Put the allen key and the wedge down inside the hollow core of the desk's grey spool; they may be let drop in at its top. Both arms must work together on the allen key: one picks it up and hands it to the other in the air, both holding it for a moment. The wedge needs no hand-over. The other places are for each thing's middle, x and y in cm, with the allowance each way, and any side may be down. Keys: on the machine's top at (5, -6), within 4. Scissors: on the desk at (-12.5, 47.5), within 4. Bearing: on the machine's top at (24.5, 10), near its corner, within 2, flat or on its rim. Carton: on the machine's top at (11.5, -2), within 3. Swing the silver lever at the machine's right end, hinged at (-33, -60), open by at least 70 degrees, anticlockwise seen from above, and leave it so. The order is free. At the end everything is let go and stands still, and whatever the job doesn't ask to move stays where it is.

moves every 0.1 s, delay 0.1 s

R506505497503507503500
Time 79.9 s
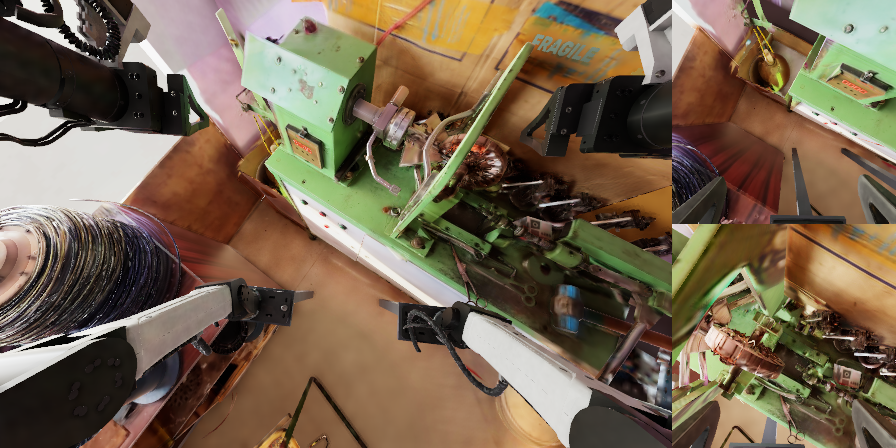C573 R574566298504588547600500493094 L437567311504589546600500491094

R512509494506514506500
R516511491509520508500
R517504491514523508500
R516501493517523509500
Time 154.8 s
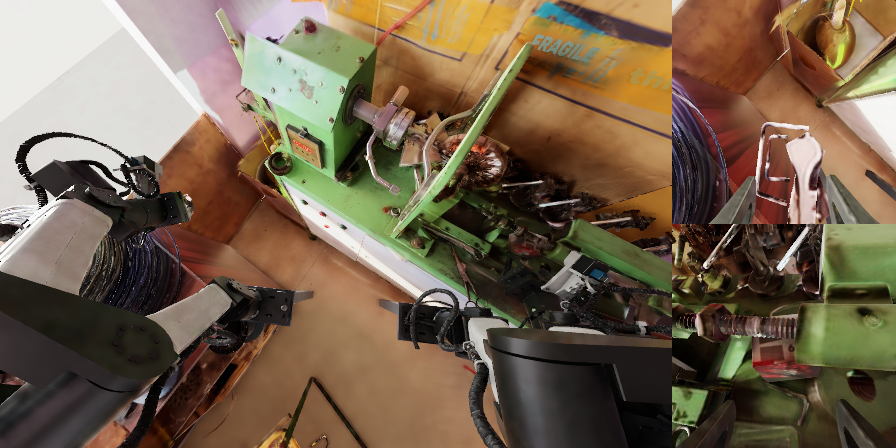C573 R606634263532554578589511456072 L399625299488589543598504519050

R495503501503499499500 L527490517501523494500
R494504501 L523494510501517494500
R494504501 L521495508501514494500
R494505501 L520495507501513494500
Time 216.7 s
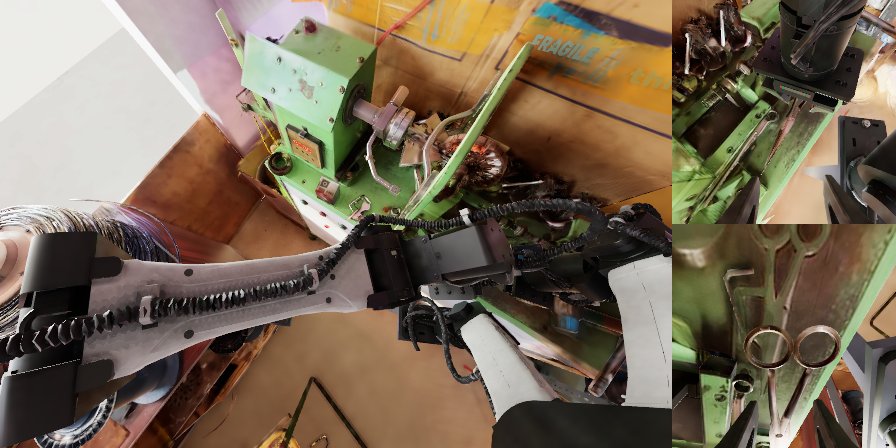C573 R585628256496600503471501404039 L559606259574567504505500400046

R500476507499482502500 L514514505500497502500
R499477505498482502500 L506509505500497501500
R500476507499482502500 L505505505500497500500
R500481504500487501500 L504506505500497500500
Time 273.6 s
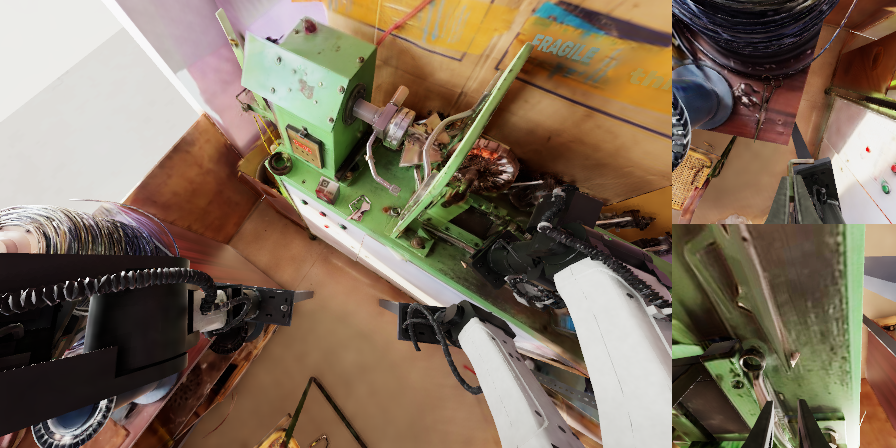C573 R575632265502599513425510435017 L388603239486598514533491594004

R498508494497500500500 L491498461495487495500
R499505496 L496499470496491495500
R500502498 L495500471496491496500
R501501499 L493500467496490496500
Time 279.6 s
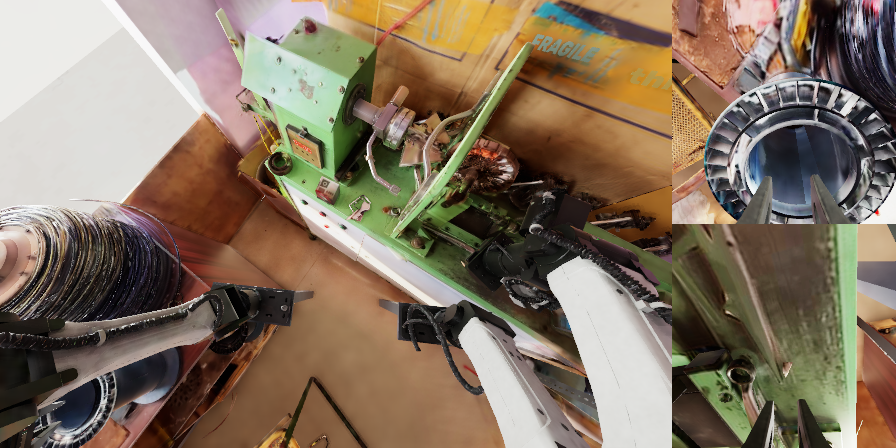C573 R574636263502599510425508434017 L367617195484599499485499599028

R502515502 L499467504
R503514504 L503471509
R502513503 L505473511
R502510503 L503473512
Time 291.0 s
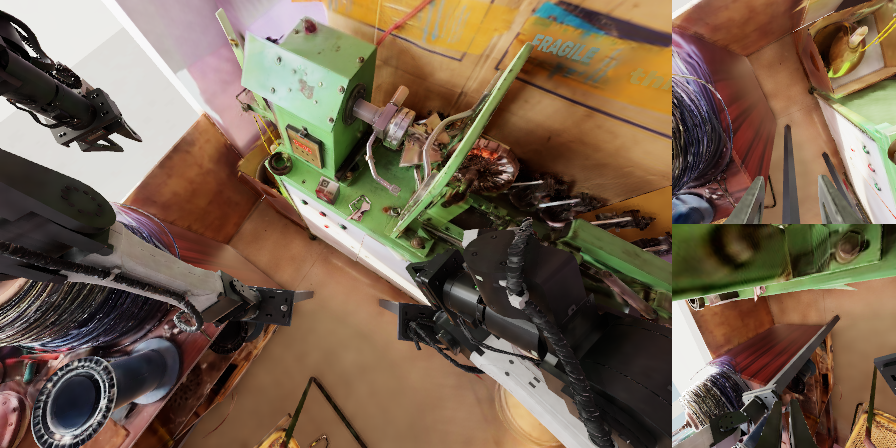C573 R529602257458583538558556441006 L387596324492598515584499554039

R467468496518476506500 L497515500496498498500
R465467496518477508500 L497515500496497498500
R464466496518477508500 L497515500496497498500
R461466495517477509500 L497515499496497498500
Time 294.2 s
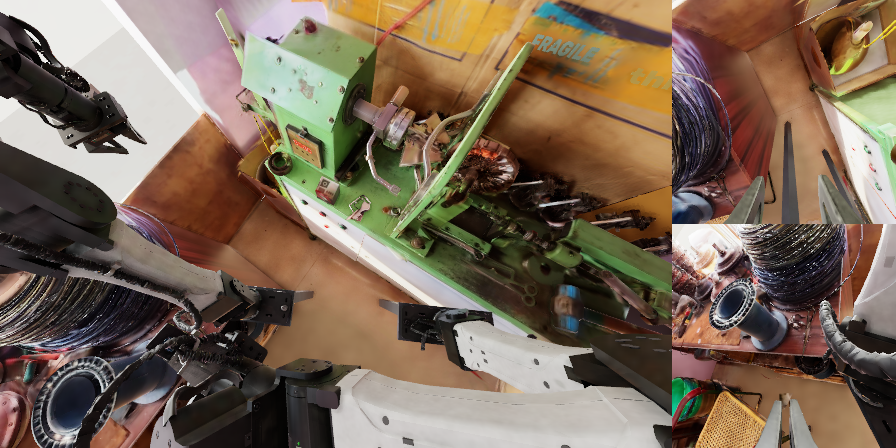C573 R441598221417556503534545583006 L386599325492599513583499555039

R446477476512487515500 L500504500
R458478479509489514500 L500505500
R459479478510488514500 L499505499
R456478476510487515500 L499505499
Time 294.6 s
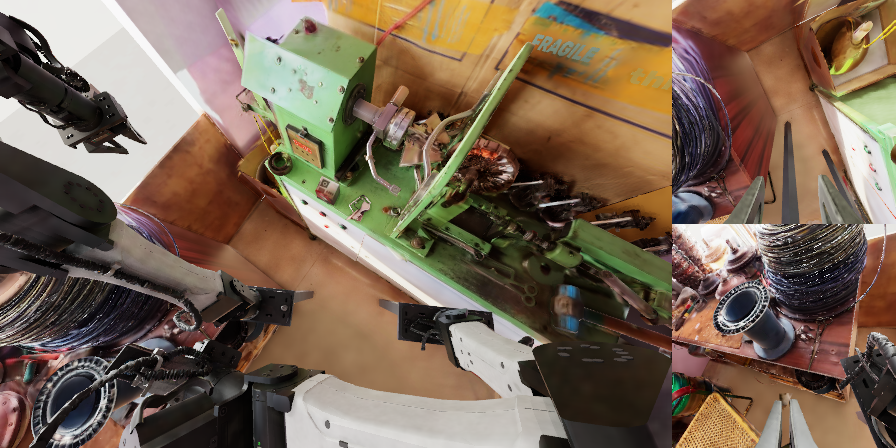C573 R431600218415552502525537589006 L386599325492599513583499555039

R448479472512485515500 L500505500
R447483469513484515500 L500504500
R448484468513483515500 L500505500
R450482469512483516500 L500504500
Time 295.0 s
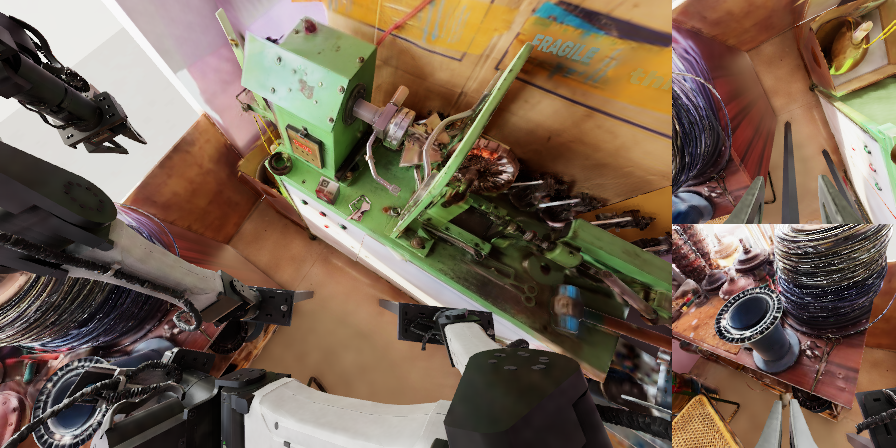C573 R416603214412548500513525596006 L386599325492599513583499555039

R450482468512482516500 L500504500
R450482467513482517500 L500504500
R454481468512482516500 L499504499
R455484467512483516500 L500504500
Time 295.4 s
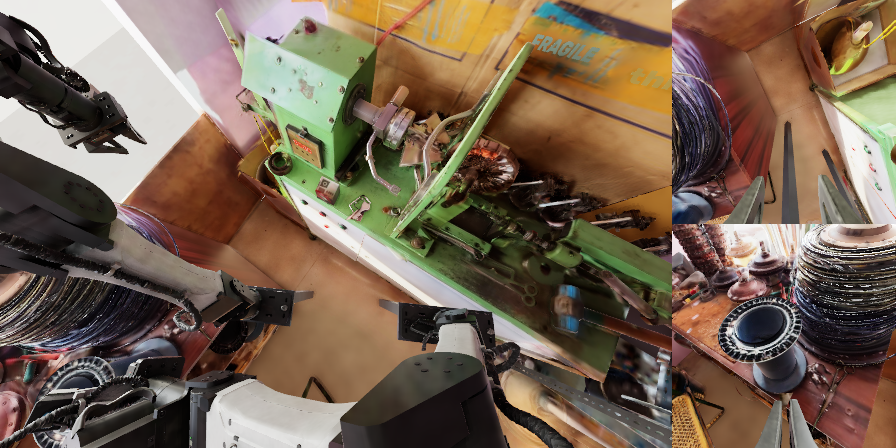C573 R405604210410543495502515599006 L386599325493599513583499555039

R455485467512483516500 L500504500
R461484470510485515500 L500503500
R462490472507487512500 L500503499
R461494473504489511500 L500503499
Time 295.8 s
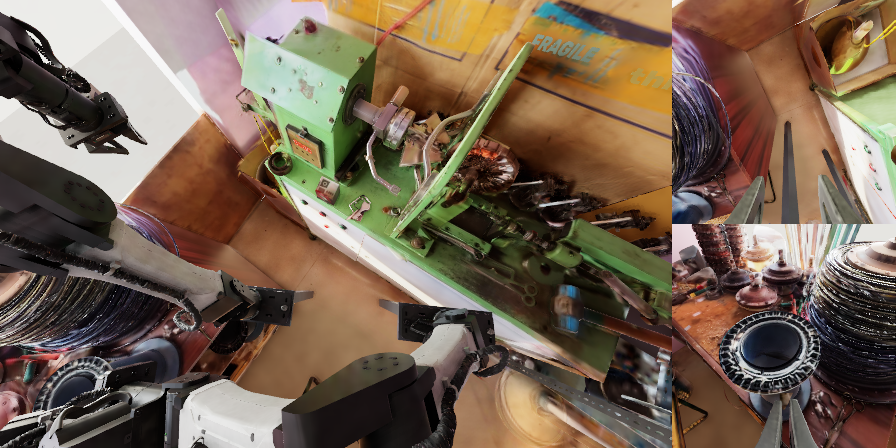C573 R393606205408538490491503600006 L386599325493599512583499555039

R469492477502491510500 L500503500
R473499479501492507500 L500503500
R476501480500493505500 L500503500
R473499479499494505500 L500503499
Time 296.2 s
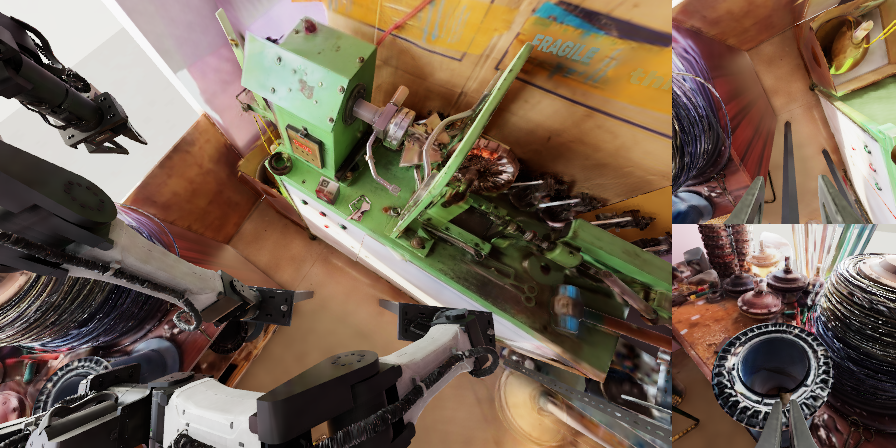C573 R383608203407534488488500599006 L386599325493599512583499555039

R482500481500494504500 L500503500
R485502482500494503500 L500503500
R486502482500494503500 L500503500
R485500481500494504500 L500502499
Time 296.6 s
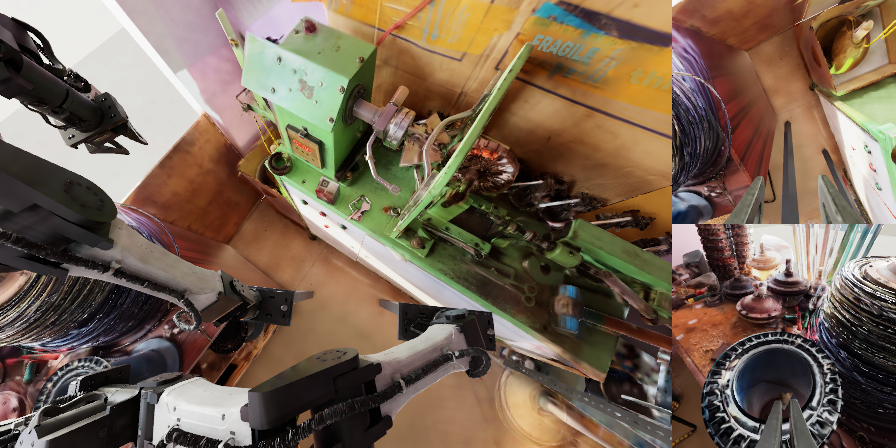C573 R378610202406533488488500599006 L386600325493599512583499555039

R487501482500494503500
R489501482500494503500
R489500482500494503500
R490500482500494503500
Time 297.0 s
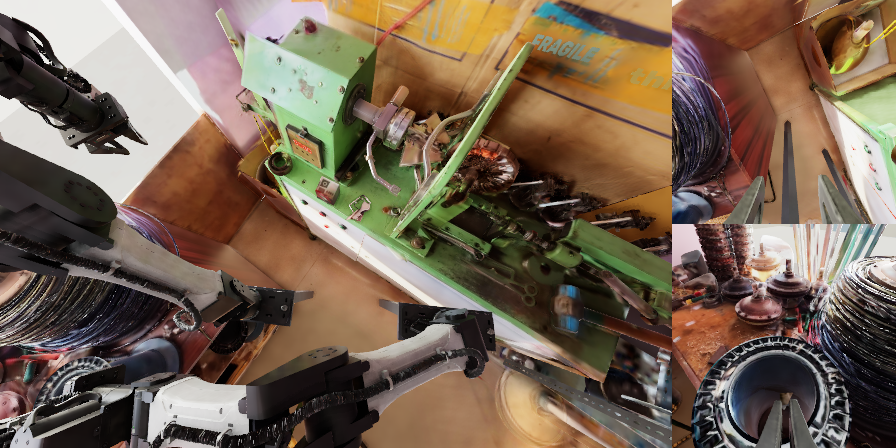C573 R374612201406533488487500599006 L386600325493599512583499555039

R490500482500494503500
R493500483500494503500
R495498483500494503500
R497497483499494503500
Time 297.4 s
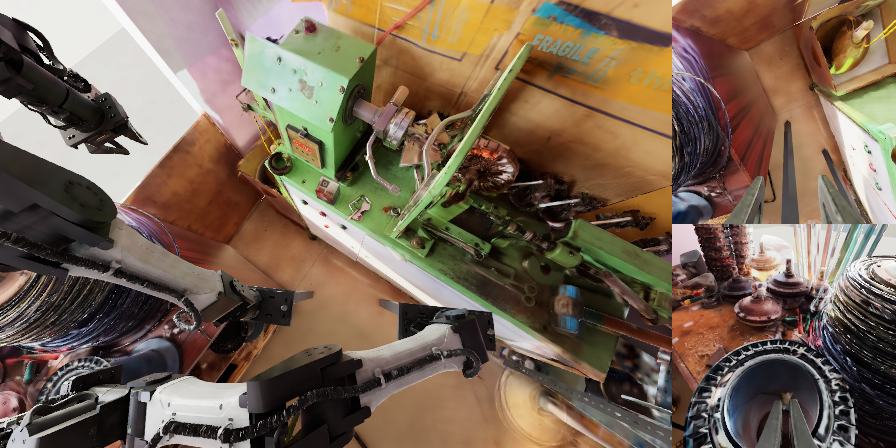C573 R372613201406533488487500599006 L386600325493599512583499555039

R497495483499494504500
R497495483499494504500
R497495484499494504500
R497495483499494504500
R497495483499494504500
R497495483499494504500
R497495483499494504500
R497495483499494504500
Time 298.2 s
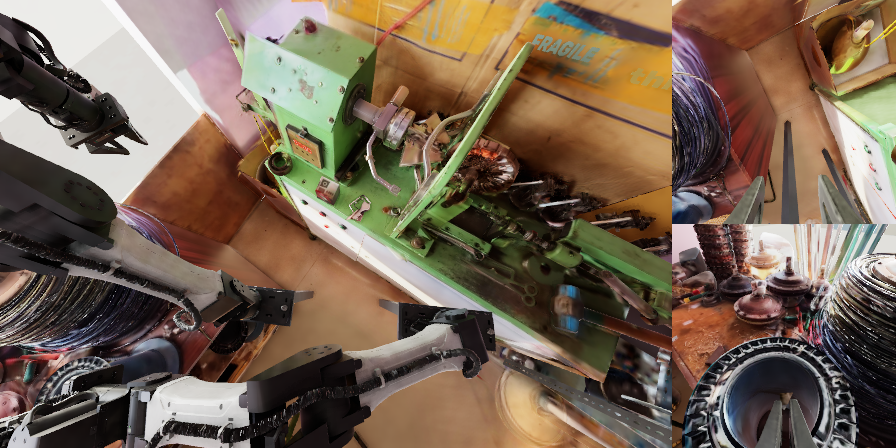C573 R372613201407533488487500599006 L386600325493599512583499555039

R497495485500495504500
R497494490500496504500
R497493496500498503500
R497492500500499503500
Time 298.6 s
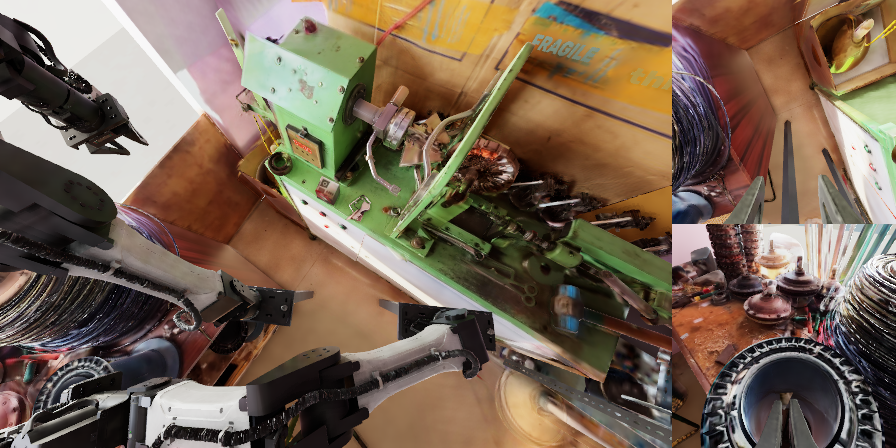C573 R372614197407533484483500599006 L386600325493599512583499555039

R497492501500500503500
R498494501
R498495502
R498494502
R498495502
R498494502
R498495502
R498495501
R498495502
R498495502
R498495502
R498495502500500503518
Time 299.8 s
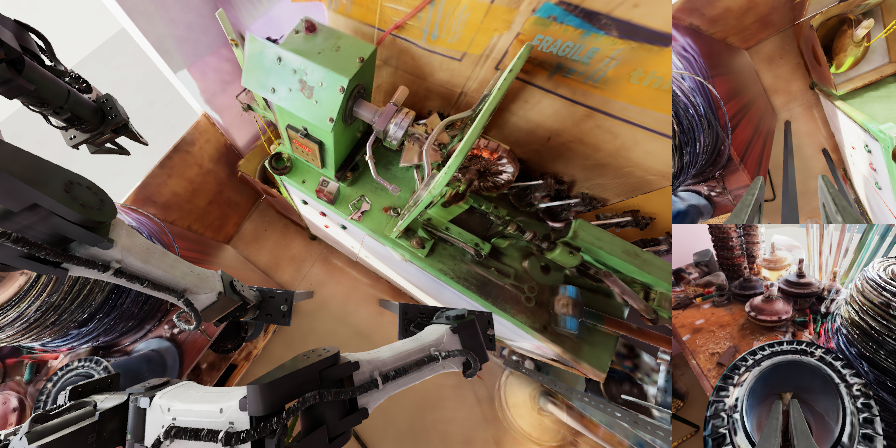C573 R372613196407532483482500598006 L386600324493599512583499555039

R498494502500500503518
R498495501500500503511
R498496502
R498496502
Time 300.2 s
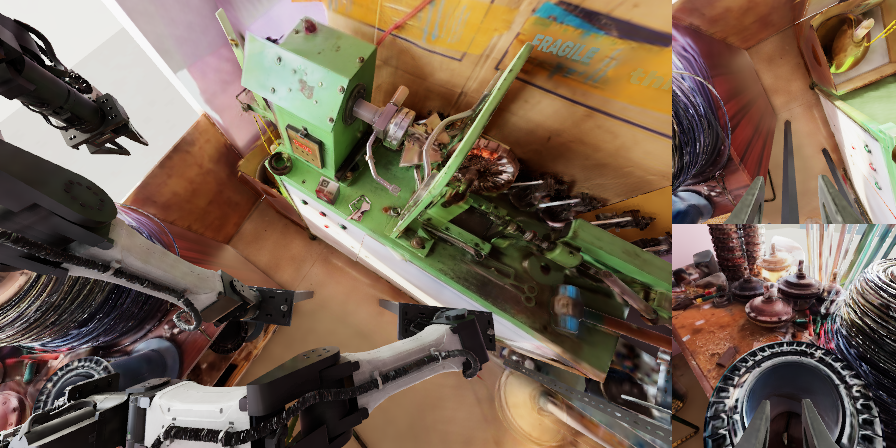C573 R372613196407532483482500598024 L386600324493599512583499555039

R498496502
R499496502
R499496501
R504477503499500504500
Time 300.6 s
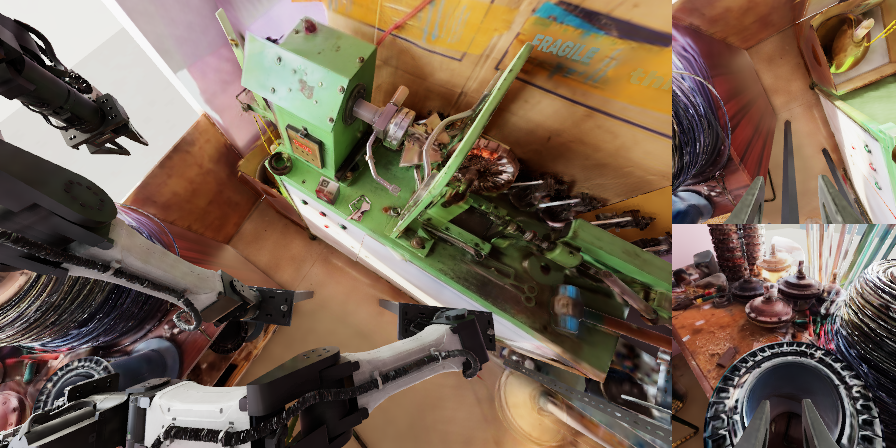C573 R372613196407532483482500598024 L386600324493599512583499555039

R510458504499500505500
R515440505498500507500
R518413505498500511500
R512410505497500513500
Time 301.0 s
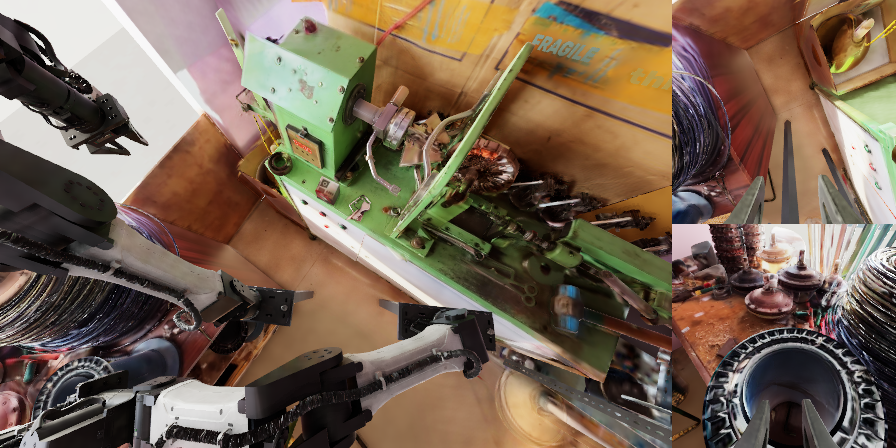C573 R374614197408535483482500598024 L386600324493599512583499555039

R508425504498500512500
R511434504498500510500
R515437505498500507500
R515443505499501506500
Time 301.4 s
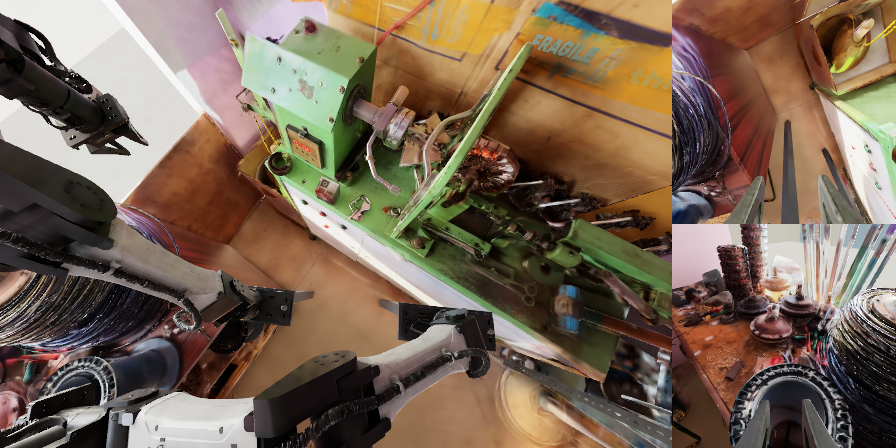C573 R376598197405526483482500598024 L386600324493599512583499555039

R512446505499501507500
R510458504499501505500
R509472504499501503500
R508478504
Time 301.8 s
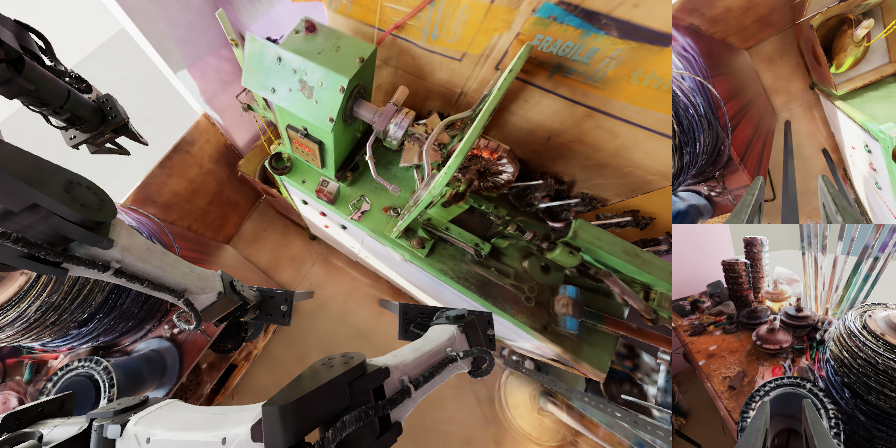C573 R377589197404522482482500598024 L386600324493599512583499555039

R508478504
R507476504
R507475504
R506474504499501503500
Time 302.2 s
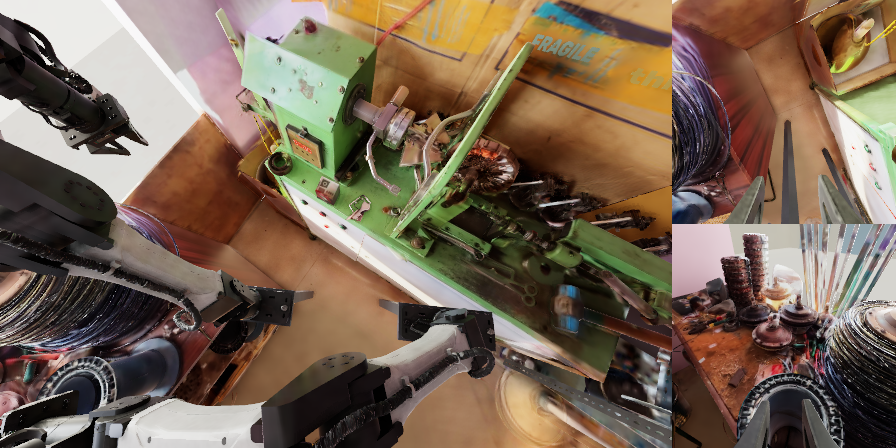C573 R378590197404523482482500598024 L386600324493599512583499555039

R506475504499501503500
R506475504499501503500
R506475504499501503500
R506475504
R506475504
R505478504
R503486503
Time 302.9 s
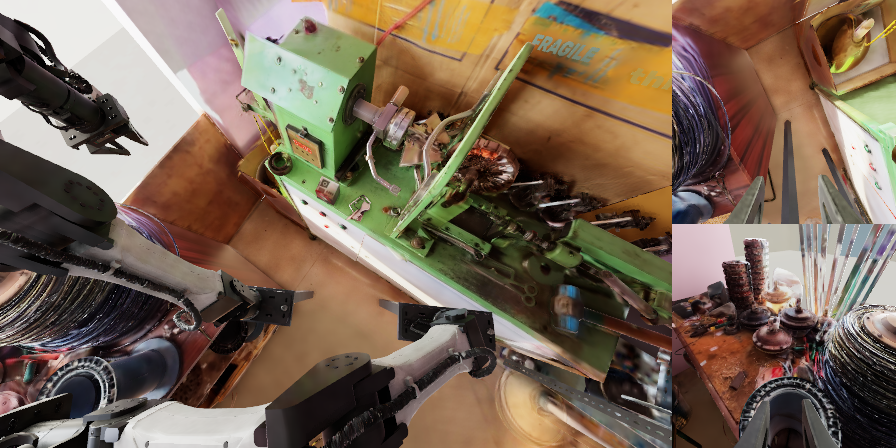C573 R379585197404521482482500598024 L386600324493599512583499555039

R501499502
R499508502
R499510502
R499510501
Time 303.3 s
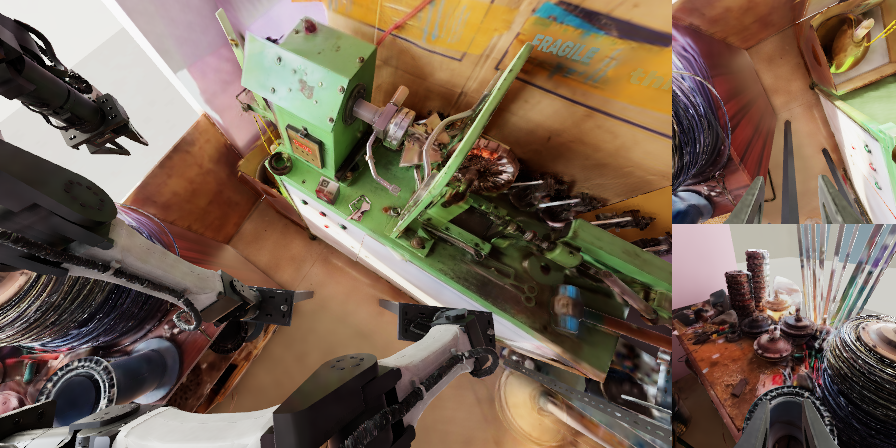C573 R379581198403519482482500598024 L386600324493599512583499555039

R499510502
R499510502
R499510502
R499510501
R499510501
R499509502
R499508501
R499507501
R499507501
R499507501
R499507501
R499507501
R499507501
R499507501
R499507501
R499507501
R499506501
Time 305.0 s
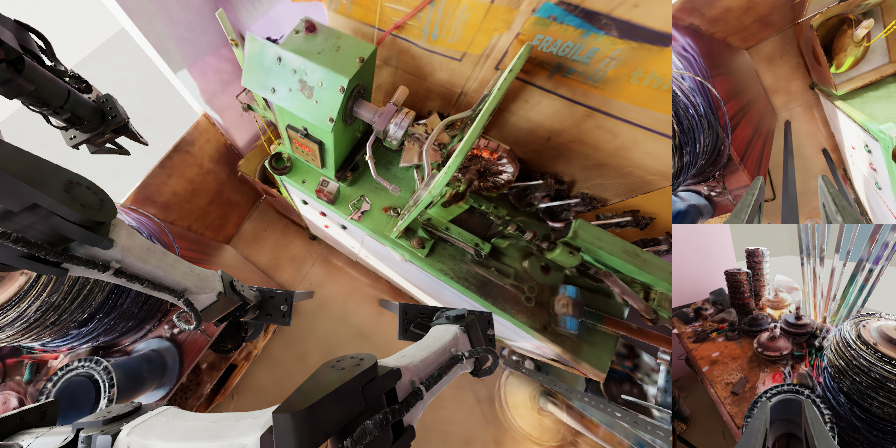C573 R379582198404520482482500598024 L386600324493599512583499555039

R499505501
R499504501
R499504501
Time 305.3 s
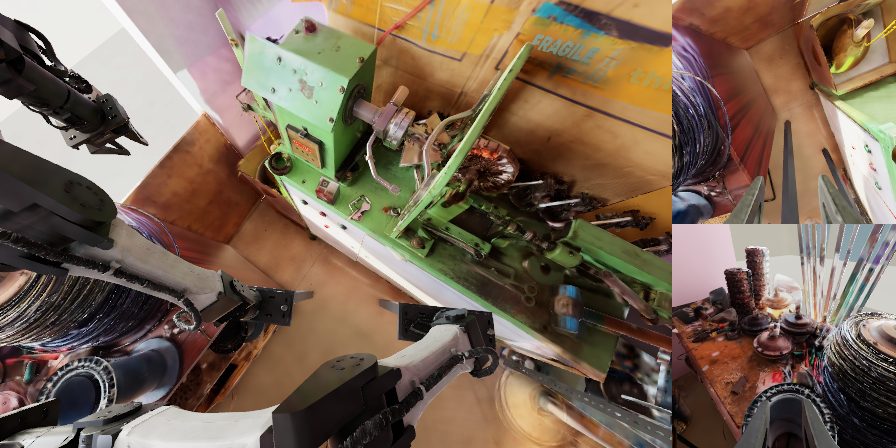C573 R379582198404520482482500598024 L386600324493599512583499555039

done
